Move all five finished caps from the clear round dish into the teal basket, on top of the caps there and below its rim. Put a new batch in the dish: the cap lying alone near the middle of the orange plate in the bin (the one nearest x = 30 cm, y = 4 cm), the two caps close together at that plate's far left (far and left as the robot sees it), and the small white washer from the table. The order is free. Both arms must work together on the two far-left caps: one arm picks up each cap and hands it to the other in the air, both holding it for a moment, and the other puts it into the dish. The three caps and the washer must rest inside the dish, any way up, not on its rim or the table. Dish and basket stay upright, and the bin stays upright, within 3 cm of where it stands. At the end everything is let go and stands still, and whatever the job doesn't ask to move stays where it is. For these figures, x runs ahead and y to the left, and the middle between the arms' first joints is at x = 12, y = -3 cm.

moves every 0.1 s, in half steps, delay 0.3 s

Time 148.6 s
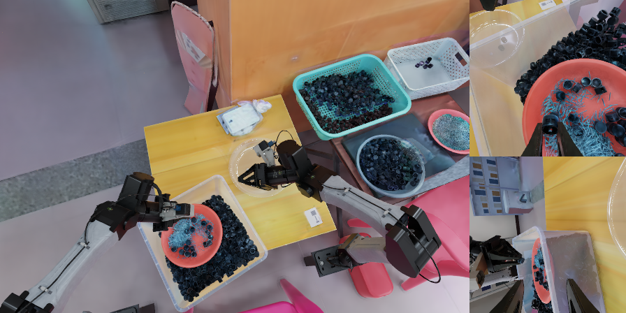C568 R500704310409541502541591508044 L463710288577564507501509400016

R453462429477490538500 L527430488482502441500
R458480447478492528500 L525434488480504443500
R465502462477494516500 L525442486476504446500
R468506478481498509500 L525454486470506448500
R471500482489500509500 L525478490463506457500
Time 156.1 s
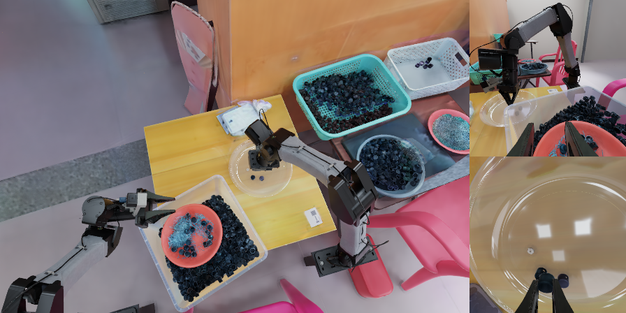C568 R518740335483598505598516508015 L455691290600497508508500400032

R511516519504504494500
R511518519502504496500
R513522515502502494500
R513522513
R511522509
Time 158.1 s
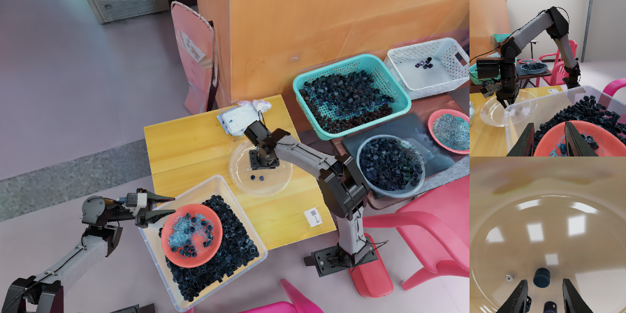C568 R520747338488599506599511508037 L455691290600497508508500400032

hold
R500482498
R500466498
R496436502
R487404515508500505500
R478382526513500509500
R476370528517500513500
R478394526517500513500
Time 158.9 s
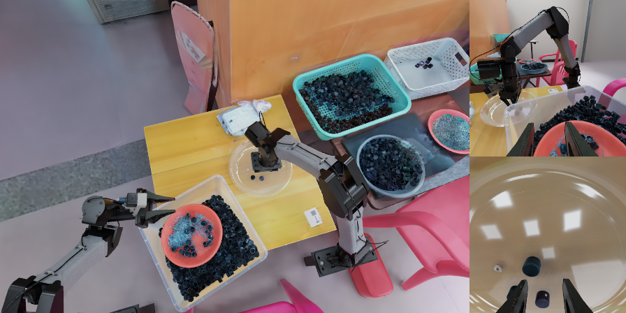C568 R523744335494600500600506507037 L455691290600497508508500400032

R480420524517500513500
R483442519515500511500
R487452515513498509500
R487452515513498509500
R489456513511498509500
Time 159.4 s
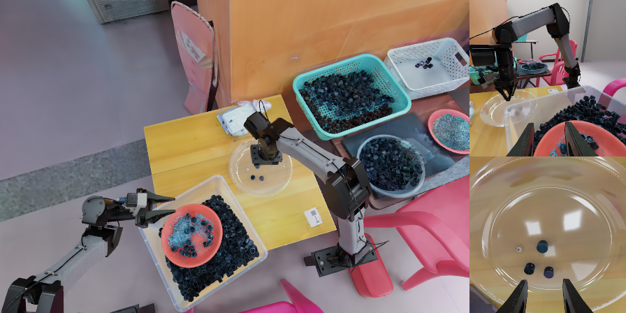C568 R522734337492600502599508507037 L455691290600497508508500400032

R491466509508500505500
R496484502
hold
R500506498
R500506498
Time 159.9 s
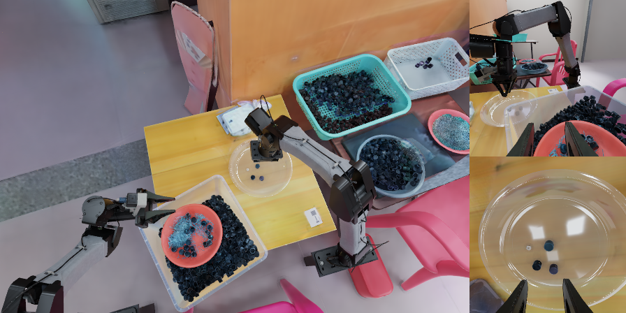C568 R520727339488599508599511507037 L455691290600497508508500400032

R500506498
R500504498
R500506498
R500504498
R500504500
R502504500
R500504500
R500504498
R500504500
R500504500
R500504500
R500504500
R500504500
R500504500
R500504500
R500504500
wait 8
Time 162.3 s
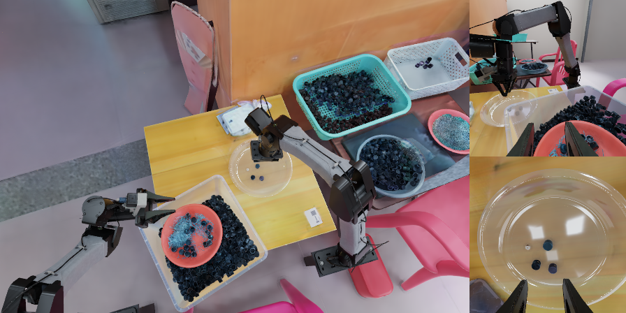C568 R520728339489599507599511507037 L455691290600497508508500400032

done
